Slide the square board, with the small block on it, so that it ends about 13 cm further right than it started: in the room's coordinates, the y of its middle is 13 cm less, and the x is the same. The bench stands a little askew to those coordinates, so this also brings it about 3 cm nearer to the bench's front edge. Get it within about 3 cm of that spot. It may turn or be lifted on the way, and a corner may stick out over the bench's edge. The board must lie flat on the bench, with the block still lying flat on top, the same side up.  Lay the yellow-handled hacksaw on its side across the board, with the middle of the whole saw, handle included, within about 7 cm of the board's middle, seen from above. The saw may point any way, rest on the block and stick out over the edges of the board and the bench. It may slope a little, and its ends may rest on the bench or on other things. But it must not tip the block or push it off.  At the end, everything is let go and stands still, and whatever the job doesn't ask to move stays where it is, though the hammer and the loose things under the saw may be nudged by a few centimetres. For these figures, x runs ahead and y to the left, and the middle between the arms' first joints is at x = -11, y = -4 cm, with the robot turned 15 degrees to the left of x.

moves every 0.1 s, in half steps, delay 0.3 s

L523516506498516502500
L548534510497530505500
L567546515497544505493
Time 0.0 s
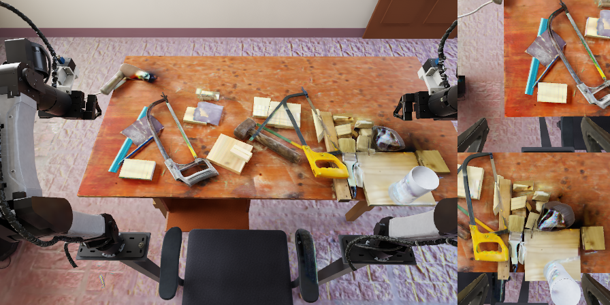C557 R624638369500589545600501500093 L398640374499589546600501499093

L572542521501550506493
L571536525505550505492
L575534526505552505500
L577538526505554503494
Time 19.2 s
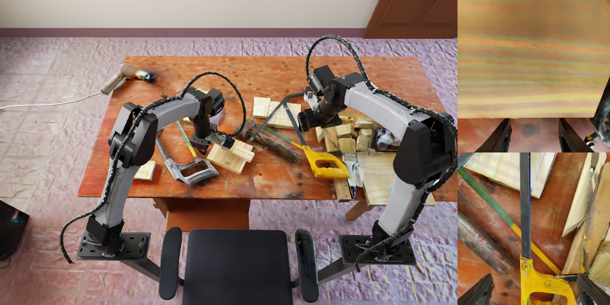C557 R572684393494598520598501521085 L479714393503600497463498407049

L508496499
L508496497
L510496496
L510496496
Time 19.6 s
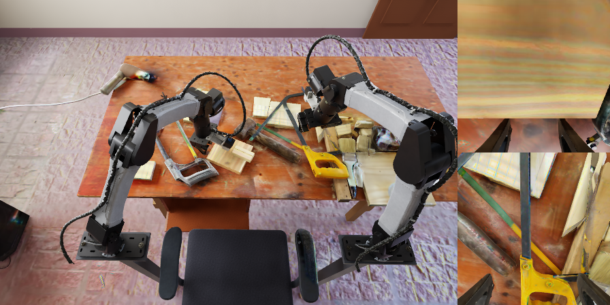C557 R572684393494598520598501521085 L479714394504600497462499407049

L508496497
L508496499
L508496499
L515498493498500498500
L525498490498498498500
L530498485
L533500480498496498500
L539500479498494498500
L541500479498490498500
L551500478498490498500
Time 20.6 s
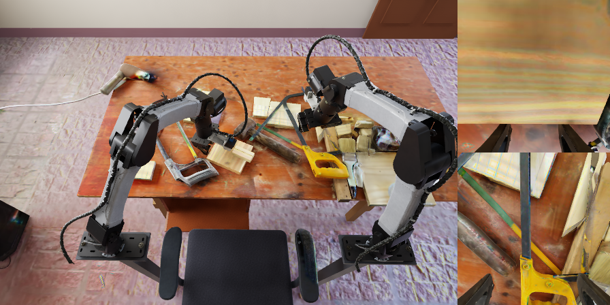C557 R572684393494598520598501521085 L482714393505600498462500408049

L557500477498488498500
L561500476496488499500
L559500474496488499500
L561500474496494501500
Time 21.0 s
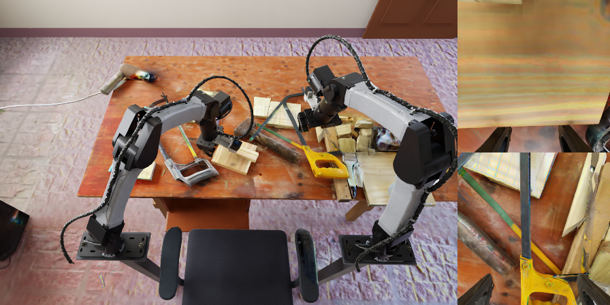C557 R572684393494598520598501521085 L487714391505600499464501407049

L564500471496500501500
L570500472496506501500
L570500470496510501500
L547500476496506501500
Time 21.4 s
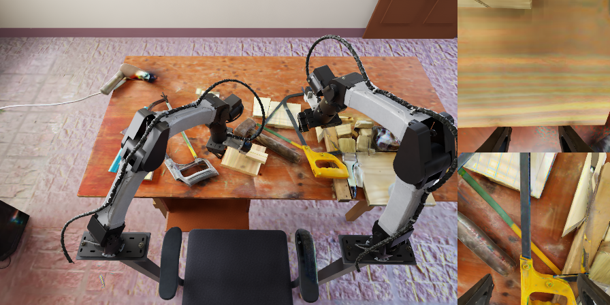C557 R572684393494598520598501521085 L496714389506600501466503406049

L541502475496506503500
L537502476494506503500
L541502479496506501500
L531504477494506503500
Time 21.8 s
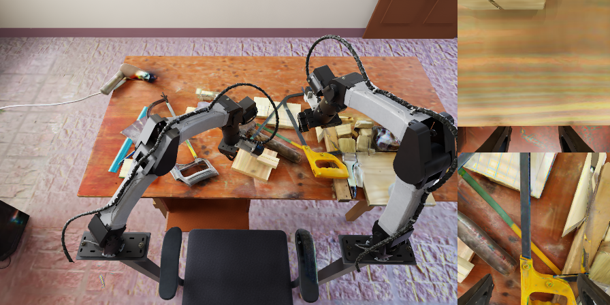C557 R572684393494598520598501521085 L505714387507600501461504408049

L527502477494506503500
L525502480494504503500
L523504478494504503500
L522504476494506503500
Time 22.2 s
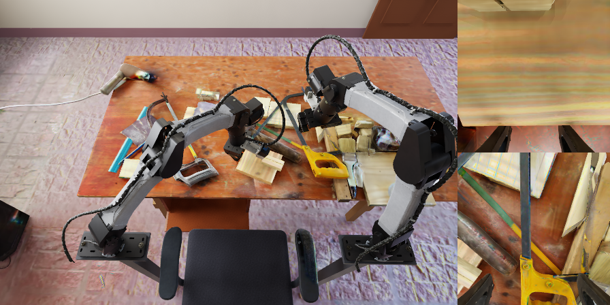C557 R572684393494598520598501521085 L511713386507600502458505409049

L522506476496506501500
L524506476496506501500
L521506478496506501500
L519506481496504501500
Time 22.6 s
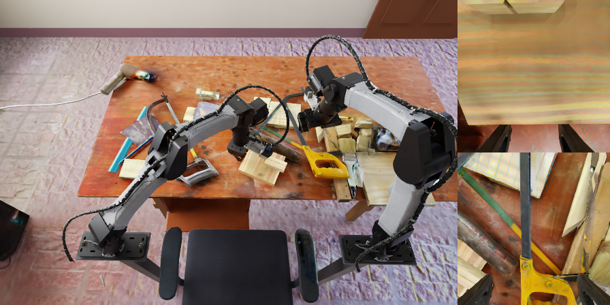C557 R572684393494598520598501521085 L513713386507600501456504410049

L511506480494504503500
L507506481494502503500
L505506481494502503500
L505506481494502503500
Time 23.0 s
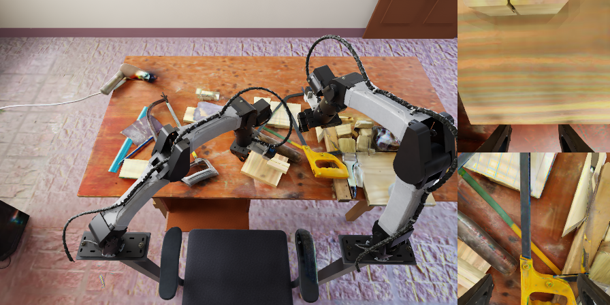C557 R572684393494598520598501521085 L516713385508600502455505411049

L505506481494502503500
L505506481494502503500
L505506481
L505506483
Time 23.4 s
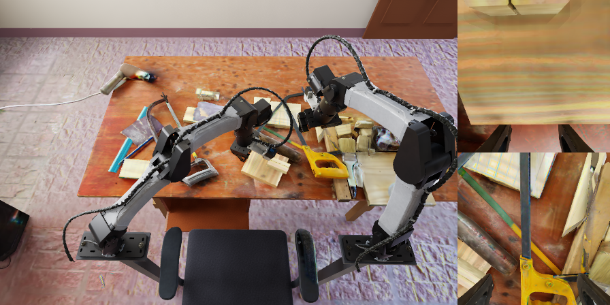C557 R572684393494598520598501521085 L516713385508600502455505411049

L503506483
L502504486
L500504488
L500504490
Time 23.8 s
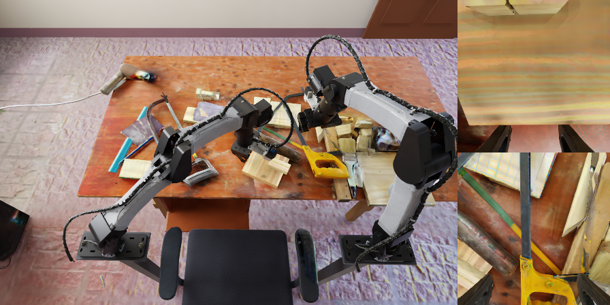C557 R572684393494598520598501521085 L516713384507600501454504411049

L500504490
L500504490
L500504490
L501502492
L500504490
L501502492
L501502492
L501502492
L501502492
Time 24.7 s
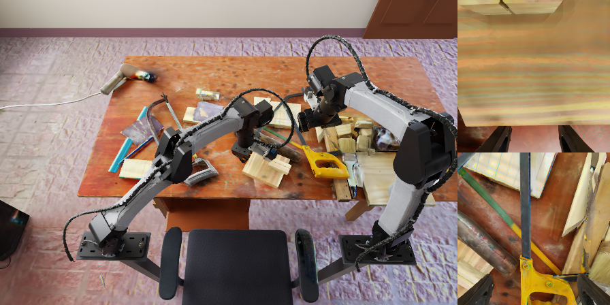C557 R572684393494598520598501521085 L516713384507600501454504411049

R494520503494500499488 L493484495
R489540506487500496488 L488464498
R483556507483500497481 L475440496
R482560503479502495487 L463422494
R488542498484502499493 L460430488
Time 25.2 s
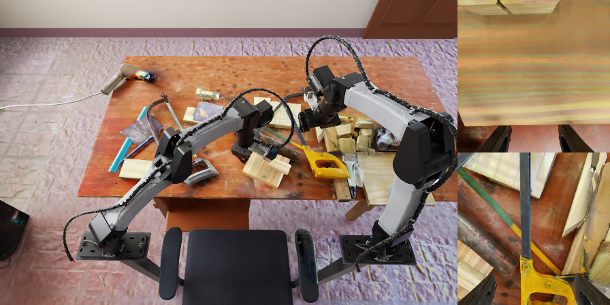C557 R571687394495598518598501522071 L516711384507600500454504411049

R488534500486502498487 L452406492499498496500
R489534496486502498488 L444390495503496491500
R489536496484502499493 L441390497505494491500
R492538491486502498500 L440398508506488485500
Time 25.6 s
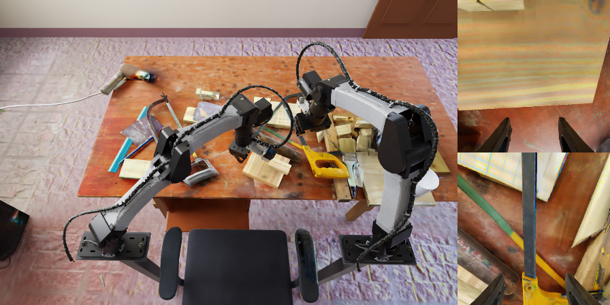C557 R569695395497599512598500522056 L513707381504600497453499412049

R496532488488502500500 L435414509505482483500
R496526490492502501500 L424428506501478484500
R496526490 L425428510503476481500
R498530490 L427426510504474477500
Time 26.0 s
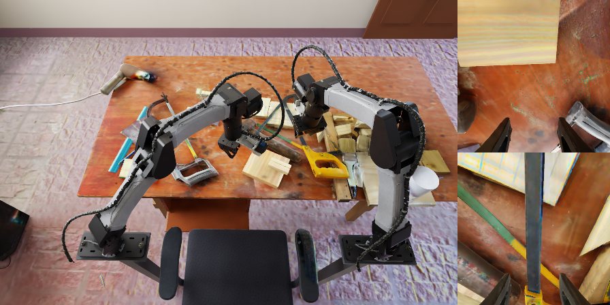C557 R568700396498600507598500522050 L500695378505600495458498409048

R500536488494502499500 L428430506505474479500
R502542486494502499500 L426430504505474479500
R502544488494502499500 L428432506503472479500
R502542488494502499500 L423436502503472479500
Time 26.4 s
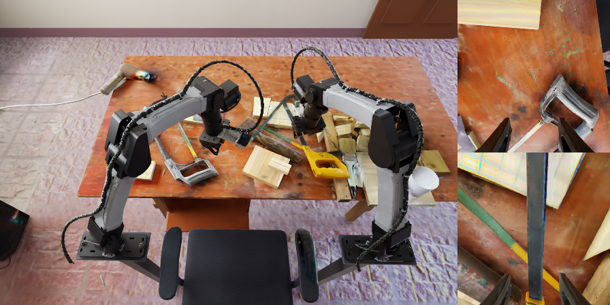C557 R567702397497600507598501522050 L488689378511599495467499406048

R500532490494502499500 L423438500501472482500
R502524488 L420438497501474482500
R502518488494502499500 L422438496501474482500
R504516485494502499500 L419440491499474482500
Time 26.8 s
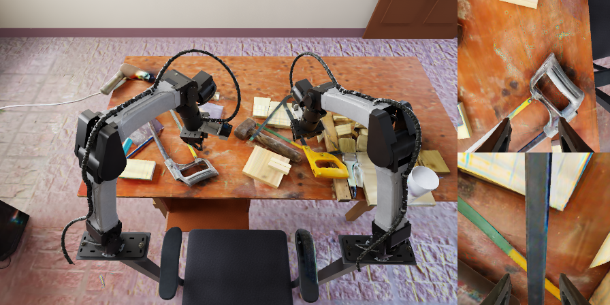C557 R567706397497600507598501522050 L475681378518598496480500402048

R503516483494502499500 L417442489499476484500
R503516483494502499500 L423446486498478486500
R503516483494502499500 L443458485498486488500
R504514485494502499500 L452464481498490490500
